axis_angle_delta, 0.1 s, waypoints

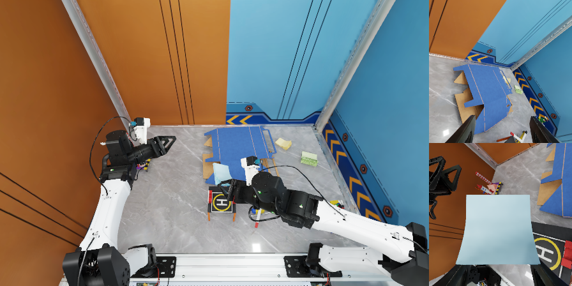R 197 12 266, 56 70 -45, 29 -67 -68, 69. L 356 224 323, 70 -69 -20, -43 -62 65, 61. Camera -135 49 875, 65 1 -76, 0 -100 -1

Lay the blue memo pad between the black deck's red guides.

right position: -0.3 -0.2 -1.9; rotation: -0.83 0.20 -0.52 10.3; gripper: 6.6
left position: 2.7 4.6 -0.9; rotation: 0.63 -0.17 0.76 3.6; gripper: 5.7
